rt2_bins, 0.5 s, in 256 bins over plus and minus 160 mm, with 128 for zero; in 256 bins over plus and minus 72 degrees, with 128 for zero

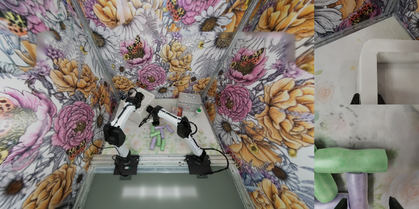R 311 68 86, 5 7 -100, 100 8 5, 50. L 387 310 263, 44 59 -68, 86 -50 12, 17. Camera -128 55 901, 65 -1 -76, -1 -100 1

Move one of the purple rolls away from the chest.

0 129 128 129 129 128 128 117 128 128 128 128 128 128 247
